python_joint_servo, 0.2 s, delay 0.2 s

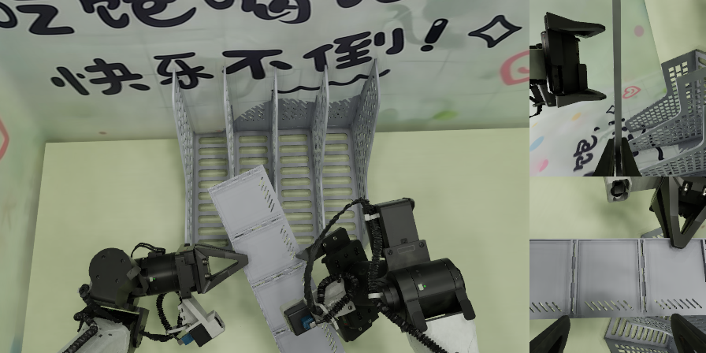R joints 10 68 66 -71 -30 -103, 215 -105 204, 17 54 -82, 84 35 41, 93. L joints -14 88 24 67 70 111, 258 4 193, 11 -99 2, 40 3 -91, 6. Camera 56 -22 1050, 36 -2 -93, -5 -100 0
right.servo_j([0.181, 1.180, 1.156, -1.231, -0.522, -1.792])
right.gripper.move(0.093)
left.servo_j([-0.243, 1.534, 0.422, 1.169, 1.214, 1.934])
left.gripper.move(0.006)

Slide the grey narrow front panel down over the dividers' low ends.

right.servo_j([-0.052, 1.208, 1.208, -1.340, -0.617, -1.809])
right.gripper.move(0.094)
left.servo_j([-0.253, 1.446, 0.412, 1.008, 1.151, 1.948])
left.gripper.move(0.000)
